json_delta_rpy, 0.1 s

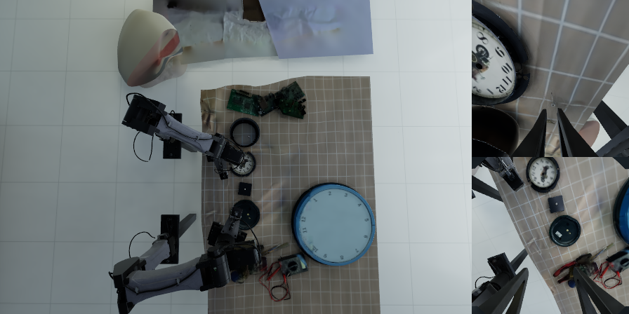R 266 -136 211, 7 23 -97, 94 -33 -1, 70. L 218 147 32, -1 0 -100, -97 -24 1, 18. Camera 291 49 1027, 0 8 -100, 100 0 0

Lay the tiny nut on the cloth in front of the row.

{"left": {"position": {"x": 7.5, "y": 2.9, "z": 17.5}, "rotation": {"roll": 0.0, "pitch": -0.4, "yaw": -1.1}}}
